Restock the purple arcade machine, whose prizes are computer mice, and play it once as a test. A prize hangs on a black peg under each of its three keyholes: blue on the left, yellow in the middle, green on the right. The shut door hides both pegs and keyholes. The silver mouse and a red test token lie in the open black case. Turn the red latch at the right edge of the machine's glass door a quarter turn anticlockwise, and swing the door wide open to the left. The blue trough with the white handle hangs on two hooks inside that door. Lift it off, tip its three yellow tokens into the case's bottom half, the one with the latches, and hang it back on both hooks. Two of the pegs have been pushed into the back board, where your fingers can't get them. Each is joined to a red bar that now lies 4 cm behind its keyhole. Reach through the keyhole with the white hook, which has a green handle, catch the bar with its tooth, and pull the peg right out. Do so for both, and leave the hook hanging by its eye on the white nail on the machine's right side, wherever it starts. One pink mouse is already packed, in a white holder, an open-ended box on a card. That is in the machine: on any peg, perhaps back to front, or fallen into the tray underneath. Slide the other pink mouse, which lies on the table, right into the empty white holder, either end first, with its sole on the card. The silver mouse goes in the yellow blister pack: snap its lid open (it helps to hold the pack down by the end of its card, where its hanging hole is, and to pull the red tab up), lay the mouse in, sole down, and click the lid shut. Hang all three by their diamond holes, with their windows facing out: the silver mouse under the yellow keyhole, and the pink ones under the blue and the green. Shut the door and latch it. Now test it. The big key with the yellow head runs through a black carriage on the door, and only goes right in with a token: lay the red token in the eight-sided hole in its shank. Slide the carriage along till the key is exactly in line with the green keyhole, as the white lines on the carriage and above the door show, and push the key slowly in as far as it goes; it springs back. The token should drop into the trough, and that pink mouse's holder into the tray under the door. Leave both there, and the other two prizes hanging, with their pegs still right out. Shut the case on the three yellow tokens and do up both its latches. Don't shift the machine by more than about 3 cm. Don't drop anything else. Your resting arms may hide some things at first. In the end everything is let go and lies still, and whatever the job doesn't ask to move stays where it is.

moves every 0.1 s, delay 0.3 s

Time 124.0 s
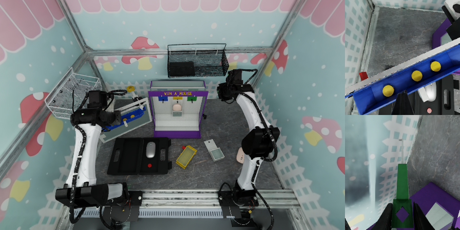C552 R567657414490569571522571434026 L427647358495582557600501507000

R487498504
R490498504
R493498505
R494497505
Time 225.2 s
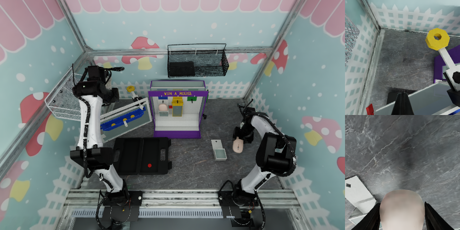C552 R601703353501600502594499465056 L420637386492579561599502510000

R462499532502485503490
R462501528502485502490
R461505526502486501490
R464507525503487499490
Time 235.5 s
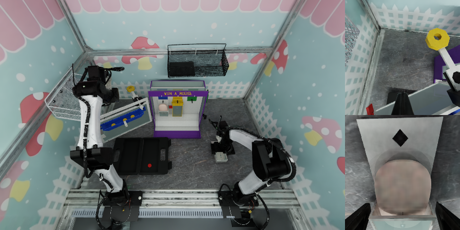C552 R576717335501600497600499499088 L420637386492579561599502510000

R500500501500499500462
R500500501500499500462
R500500501500499500480
R500500501500499500485
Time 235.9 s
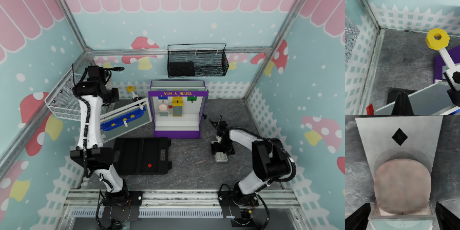C552 R576717335501600496600499499071 L420637386492579561599502510000

R500500501500499500485
R500500501500500500485
R501482501
R501463501500501499490
R497456510508501498490
R493457520518502497490
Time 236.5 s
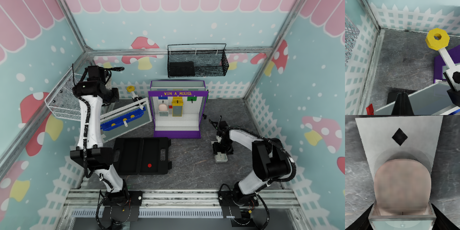C552 R576717335501600496600499499066 L420637386492579561599502510000

R488470519524502497490
R487480519526503497490
R486485520528504498490
R486486523528504499490
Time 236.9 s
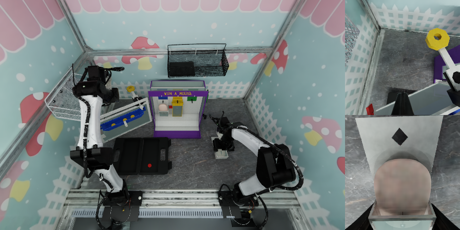C552 R573706338501600508600499501066 L420637386492579561599502510000

R485483529530505500490
R485480532532506501490
R485478534533506501490
R485475536534507502490
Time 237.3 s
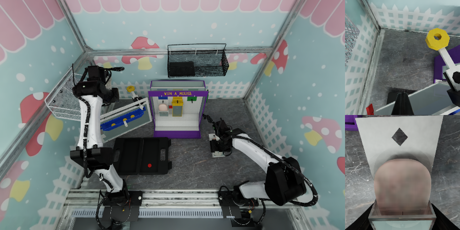C552 R567704339502596529600497502066 L420637386492579561599502510000

R484473538535507502490
R482471539536507503490
R481471539535507502490
R480471539535507502490
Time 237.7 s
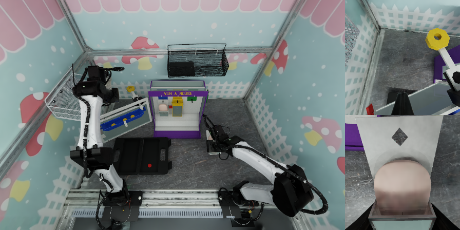C552 R562702343502586551600496502066 L420637386492579561599502510000

R478469540536507503490
R477469538536506502490
R475467537536506504490
R474463537537505505490
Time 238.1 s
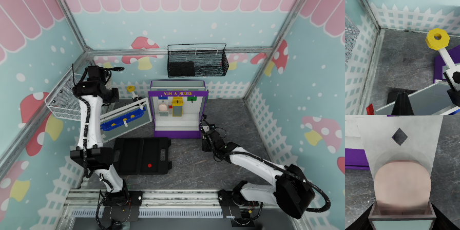C552 R556700350503570571600494502066 L420637386492579561599502510000

R472460539538505507490
R471458540538505508490
R472453542537505509490
R473448544536505511490
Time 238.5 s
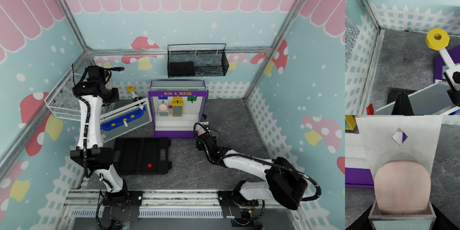C552 R548699358502551586600493502066 L420637386492579561599502510000

R479448537532505511490
R481449542532504511490
R483449546533504511490
R489456539528504510490
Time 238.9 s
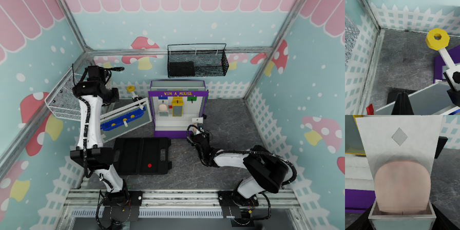C552 R541698367501533594600492501066 L420637386492579561599502510000

R493462536525503508490
R495464532522502508490
R493469532520501507490
R493475527517500506490
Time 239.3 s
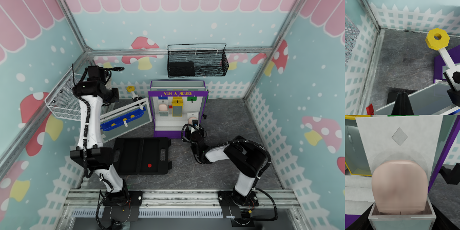C552 R535695379500514599600493500066 L420637386492579561599502510000

R496477522514500506490
R497478520511501507490
R500479518509501507490
R500481517508501507490
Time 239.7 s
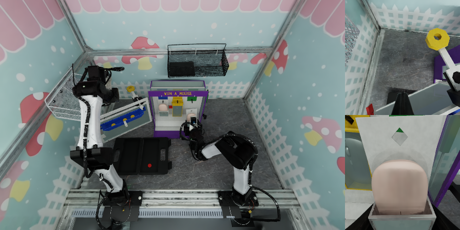C552 R533694387500505600600493500066 L420637386492579561599502510000

R501486515507501506490
R501489515505502506490
R501490515505502506490
R501489513505502506490
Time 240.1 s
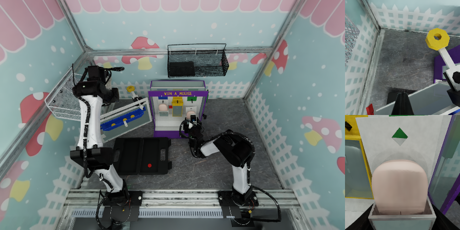C552 R532693390500503600600494500066 L420637386492579561599502510000

R501488510506501506490
R502489508505501506490
R502488508506501506490
R502487507506502506490
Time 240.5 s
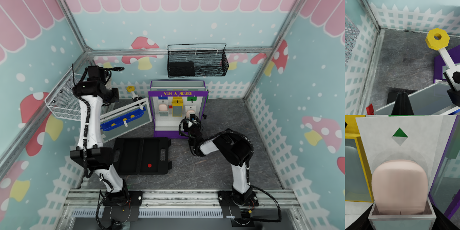C552 R532693392501503600600493500066 L420637386492579561599502510000

R502487507506502506490
R502486506506502506490
R501487504506501506490
R501489502505500505490
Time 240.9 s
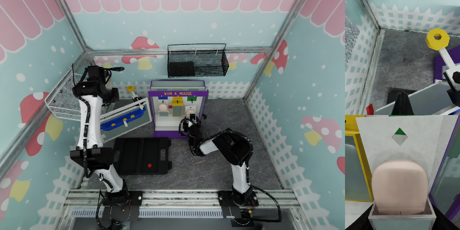C552 R532694393500503600600494500066 L420637386492579561599502510000

R500493501503500503490
R500497500
hold
hold
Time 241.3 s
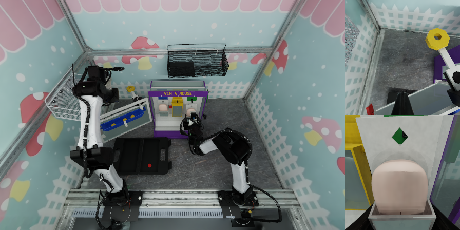C552 R532691394501499600600498499066 L420637386492579561599502510000

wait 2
R500501503499500501490
R500501506499500503490
R501501508499500504490
R501504506498500503490
R500507502
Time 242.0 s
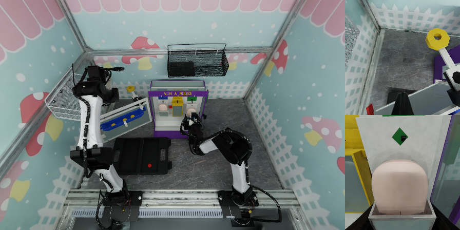C552 R532689395502497600600501499066 L420637386492579561599502510000

R499507500
R498506500
R498506500
R499505500
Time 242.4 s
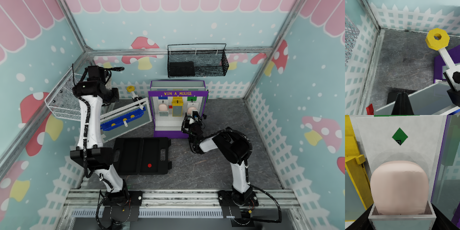C552 R533689397503497600600505498066 L420637386492579561599502510000

R499503500
R499502500
hold
hold
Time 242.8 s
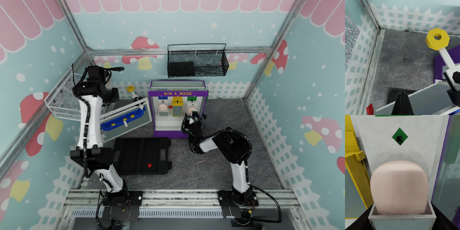C552 R532690397502499600600504498066 L420637386492579561599502510000

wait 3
R500499502
R499500504
R500500506
R501500507
R502499505
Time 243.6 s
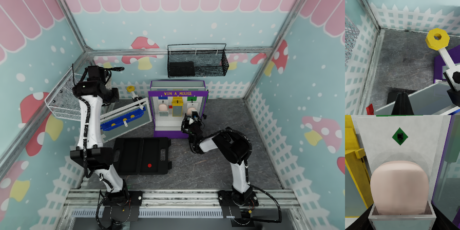C552 R532691397502499600600504498066 L420637386492579561599502510000

R502499503
hold
hold
hold
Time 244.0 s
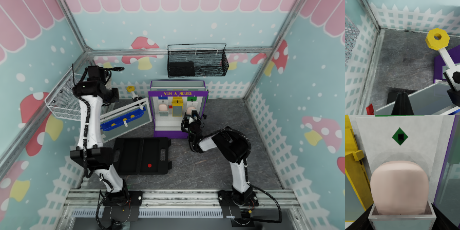C552 R532691398502499600600504498066 L420637386492579561599502510000

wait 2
R501500503
R500500505
R500499507
R500500507
R500501504
R500502502
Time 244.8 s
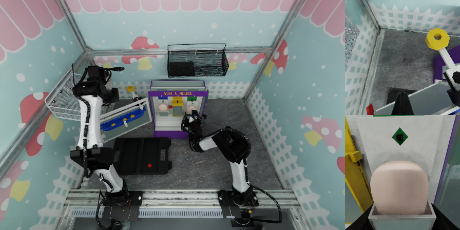C552 R532690399502499600600504498066 L420637386492579561599502510000

hold
hold
hold
hold
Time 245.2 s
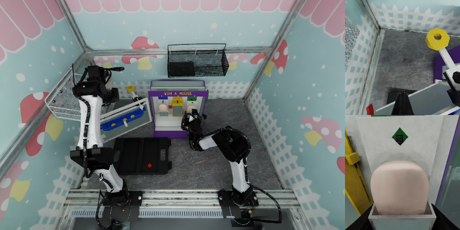C552 R532691401502499600600504498066 L420637386492579561599502510000

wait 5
R499500504 L500506502
R499501508500499499490 L500511504
R500500511 L500525502498500499500
R501500511500500499490 L501531500496500499500
R500501507 L501522500
